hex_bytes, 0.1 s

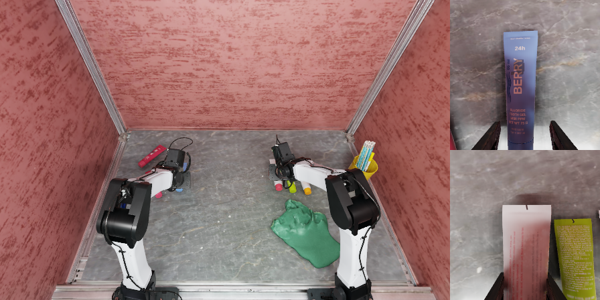R 233 865 584, 0 86 51, 100 -1 1, 36. L -183 864 540, -1 88 47, 100 0 3, 50. Camera 898, 0 77 64, 100 -1 0

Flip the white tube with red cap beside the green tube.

7E680481C80C7EB7F0FFF7FB803820800800800777
